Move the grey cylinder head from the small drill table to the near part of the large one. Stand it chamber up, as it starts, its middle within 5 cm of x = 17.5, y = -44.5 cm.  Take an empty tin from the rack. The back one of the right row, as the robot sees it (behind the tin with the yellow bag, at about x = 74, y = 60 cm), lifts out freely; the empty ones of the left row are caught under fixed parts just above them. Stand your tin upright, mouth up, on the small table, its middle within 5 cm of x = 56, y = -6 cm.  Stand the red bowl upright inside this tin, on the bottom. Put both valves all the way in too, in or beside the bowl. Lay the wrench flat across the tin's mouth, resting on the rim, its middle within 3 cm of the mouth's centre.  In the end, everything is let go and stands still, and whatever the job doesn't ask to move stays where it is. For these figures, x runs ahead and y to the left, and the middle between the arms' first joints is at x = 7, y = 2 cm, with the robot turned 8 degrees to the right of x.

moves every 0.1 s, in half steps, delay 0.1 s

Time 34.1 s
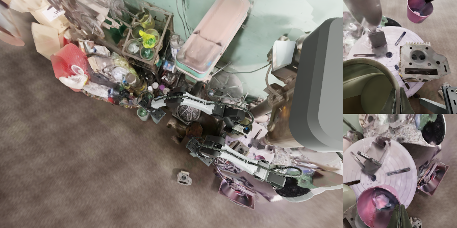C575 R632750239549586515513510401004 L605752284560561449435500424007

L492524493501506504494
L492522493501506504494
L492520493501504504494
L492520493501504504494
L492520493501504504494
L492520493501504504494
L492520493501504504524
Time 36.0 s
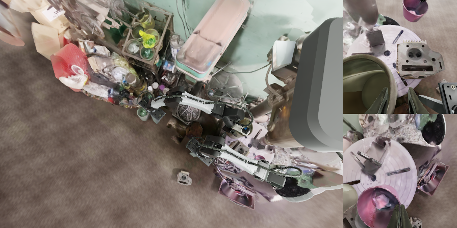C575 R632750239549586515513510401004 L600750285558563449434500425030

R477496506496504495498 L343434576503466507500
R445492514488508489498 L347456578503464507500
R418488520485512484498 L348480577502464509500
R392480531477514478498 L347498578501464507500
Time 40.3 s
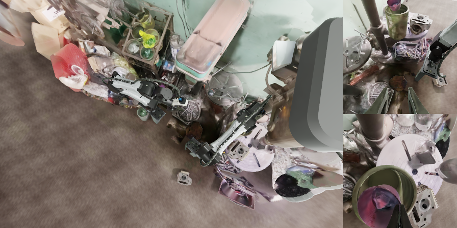C575 R614742295546588493541472413004 L522738321582552476472500404030

R499540473492544512498 L490510510501496504500
R496544480499536514498 L491510508
R494550487503530516498 L493510508
R490558488505528519498 L493508508
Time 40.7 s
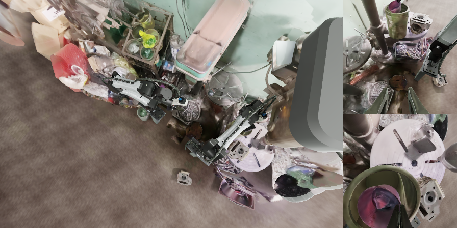C575 R615747294539591484524473407004 L521739321582552476472500404030

R491564495508526522498 L493508508
R493564498509524521498 L493510508
R494564499509524521498 L493510508
R492564499510524522498 L493510508
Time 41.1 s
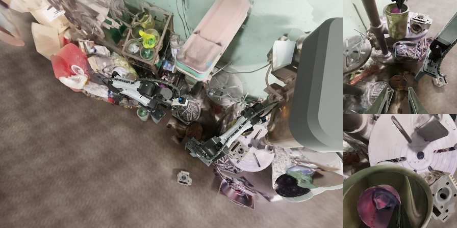C575 R614755294529595486515481403004 L521739321582552476472500404030

R491564502510524522498 L493508508
R490566500512522521498 L493508508
R490562500509520521498 L493508508
R490558500509520521498 L495508507
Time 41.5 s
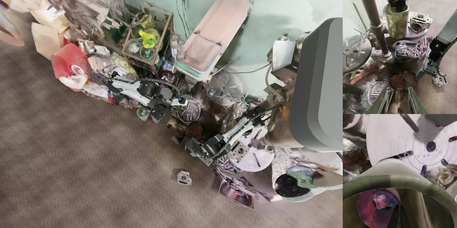C575 R613763295519598492505490401004 L521739321582553476472500404030

R492546499505516516498 L495506507
R492536496503512513498 L497506505
R489524493498506510498 L497506505
R492518491496504508498 L497506505
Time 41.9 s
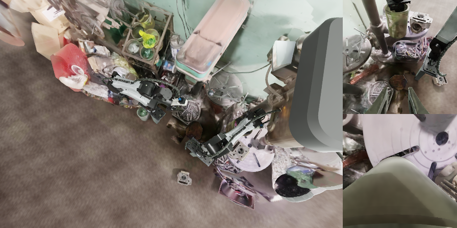C575 R613768296514599497499497400004 L521739321581553476472500404030

R490518488493502508498 L497506505
R490518488493502508498 L497506505
R490518488492502509498 L497504505
R490518488491502508498 L497504505
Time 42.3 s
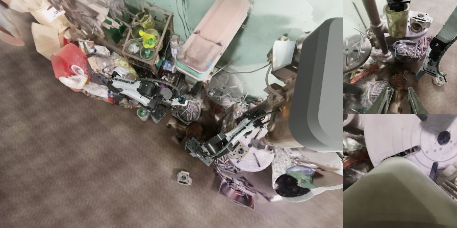C575 R613768296514599498498498400004 L521739321581553476472500404030

R490516488492502506498 L497504505
R491516486492502506498 L497502503
R491516486491502508498 L497504503
R490516488491502508498 L497504503
R490516488491502508498 L497504503
R491516486491502508498 L497504503
R491516486491502508498 L497504503
R490516488491500508498 L497504503
R491516486491500508498 L498502504
R491516486491502508498
R490516488491500508498
R490516488491500508518
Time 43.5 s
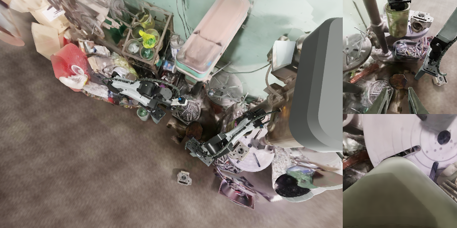C575 R613768296513599498498498400004 L521740322581553477473500404030

R490516488491500508518
R490516488491502508513
R490516488491500508500
R490514488492500506500
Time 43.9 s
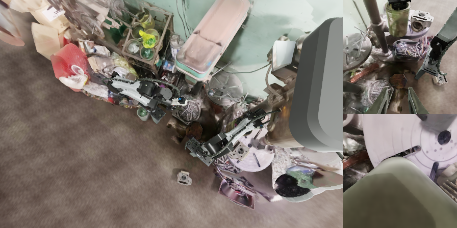C575 R613768296513599497497498400020 L520740322581554477473500404030

R491512486492500506500
R490502485490496503500
R492490484487494500500
R495464481478484492500
R498438476471474483500
R503402472462462469500
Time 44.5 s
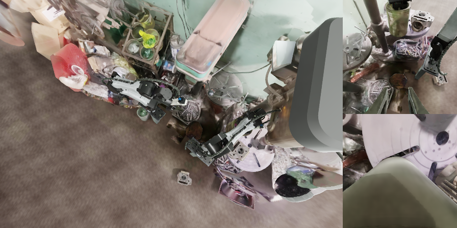C575 R613767296515599495500495400020 L520740322581554477473500404030

R504378463456454461500
R503368459455448457500
R503368456455444457500
R493406469475440466500
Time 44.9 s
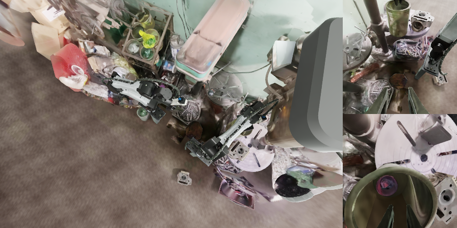C575 R614750296535593489520480404020 L520740322581554477473500404030

R487440484495436475500
R478472518513432487500
R472492551526428497500
R462502608527426511500
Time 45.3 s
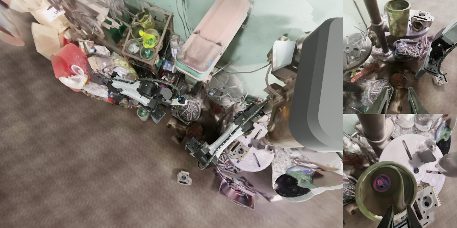C575 R611740295549587503545478413020 L520740322581554477473500404030

R451506648528426521500
R452522676521430526500
R458532683520436528500
R489562664508450522500
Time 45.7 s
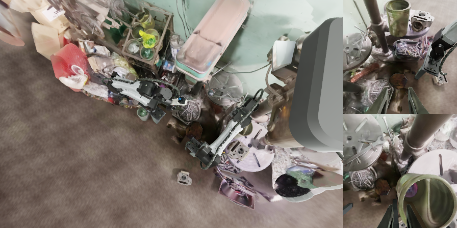C575 R604743315533590528574494433020 L520740322581554477473500404030

R513584646500458518500
R537596625492468512500
R547600609488472507500
R544586593490476503500
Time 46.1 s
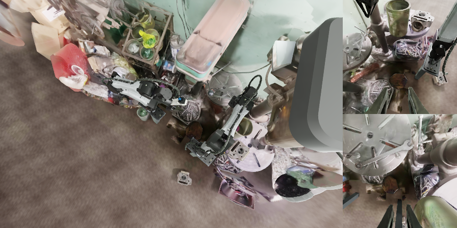C575 R606759336515595528585502448020 L520740322581554477473500404030

R540574581491480502500
R532554564494482499500
R524544552494484499500
R515530534494488499500
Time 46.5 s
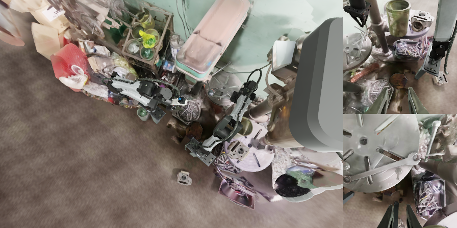C575 R612772348510597523589502455020 L520740322581554477473500404030

R509520524497490500500
R503512513497492500500
R499506508497494500500
R499506508
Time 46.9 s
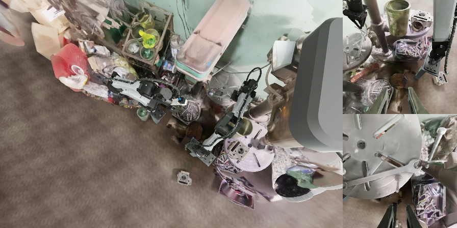C575 R614775351510597523590501457020 L520740322581554477473500404030

R499508506
R498508504
R497508503
R497508503
R497508503
R497508503
R497508503
R497508503
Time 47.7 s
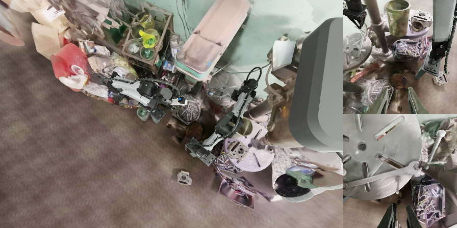C575 R614775351510597523591501458020 L520740322581554477473500404030

R497506500
R497504497
R499500496
R499500496
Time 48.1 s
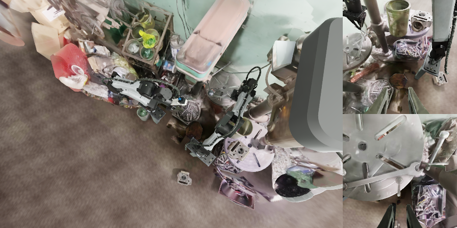C575 R614776352509597523591501459020 L520740322581554477473500404030

R499500496
R499500496
R499500496
R499500496
R499500496
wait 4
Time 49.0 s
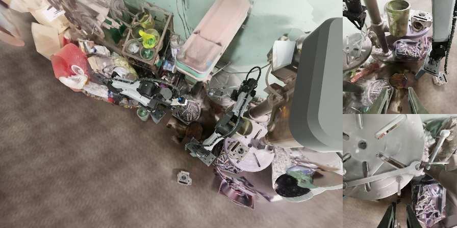C575 R613775352509597522591501459020 L520740322581554477473500404030

R503510510500500500509
R505520519500500500509
R505534522500500500505
R502542519
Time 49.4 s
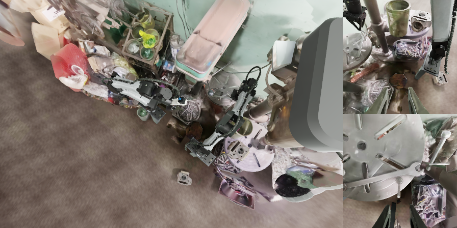C575 R614777352508597521591501459028 L520740322581554477473500404030

R503536513
R503532507
R500526503
R501522502
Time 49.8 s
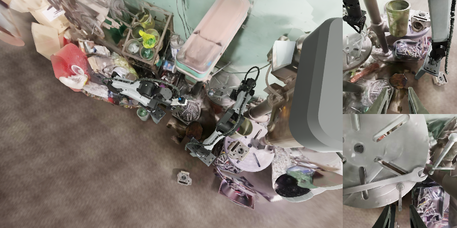C575 R614781354509597522592501460028 L520740322581554477473500404030

R500516500
R499516498
R497516497
R497516497
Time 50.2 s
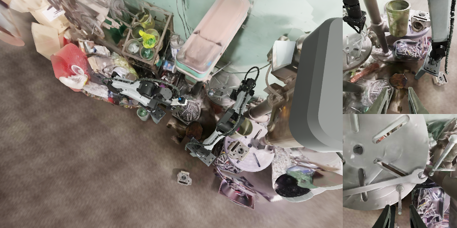C575 R615781355509597523592501460028 L520740322581554477473500404030

R497516497
R497516497
R497516497
R497516497
R497516497
R497516497
R497514497
R497510497
hold
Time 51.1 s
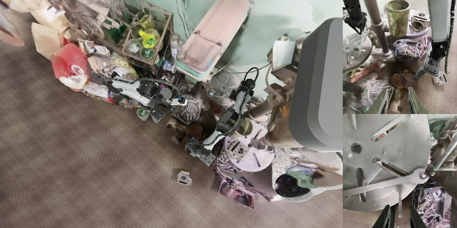C575 R614783354509597522592501460028 L520740322581554477473500404030

hold
hold
hold
R498498501500502500472
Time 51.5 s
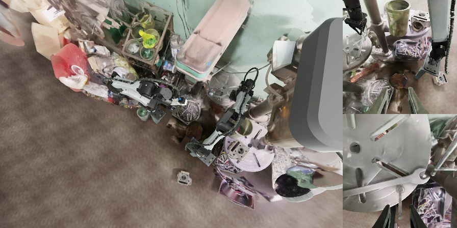C575 R614784354509597522592501460028 L520740322581554477473500404030

R498498501500500500472
R500498500500500500490
hold
hold
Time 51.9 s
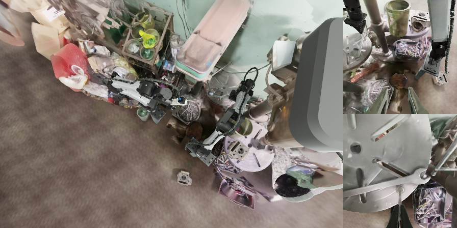C575 R614784355509597522591501460004 L520740322581554477473500404030

hold
R500484497
R501470494
R498436481502500499497
R494402471502502496497
R481366445508506488497
R470336422514508479497
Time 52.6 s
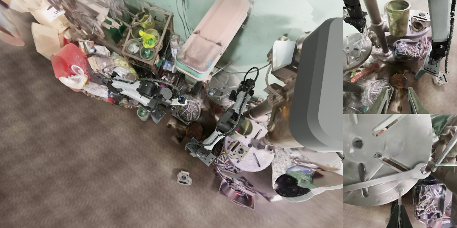C575 R612780352507598520591501459004 L520740322581554477473500404030

R458324398515512475497
R452334384513514474497
R453354381510516477497
R453370379506516479497
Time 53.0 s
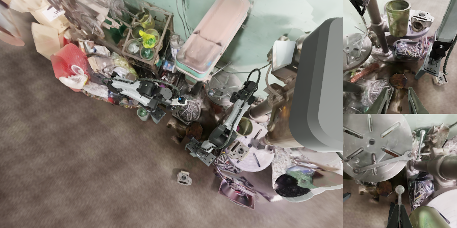C575 R607753339521593529589494455004 L520740322581554477473500404030

R462380371504522479497
R470384365504526479497
R499412362498536481497
R524434362493544485497
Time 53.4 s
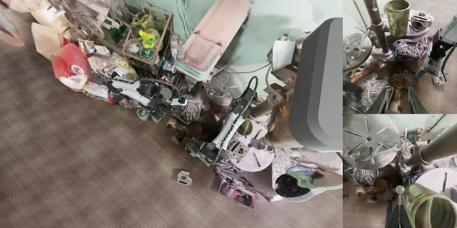C575 R601735322533589531584487447004 L520740322581554477473500404030

R546494385482544497497
R550540416471536506498
R548572445467528514497
R548592458463524517497
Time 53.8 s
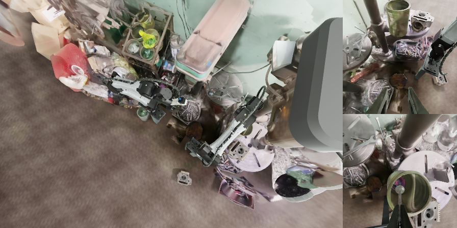C575 R608734307539591516571481432004 L520740322581554477473500404030

R545588463465522518497
R539576466471520516497
R527558470482518512497
R519550472489516509497
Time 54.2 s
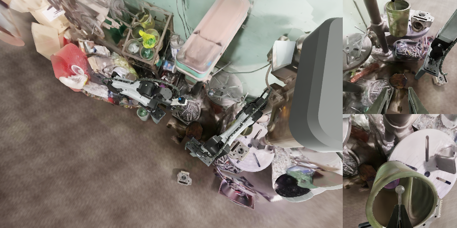C575 R614750302527596495567477429004 L520740322581554477473500404030

R508544475495516509497
R502544477499516511497
R496546480501518514497
R493548482503518516497
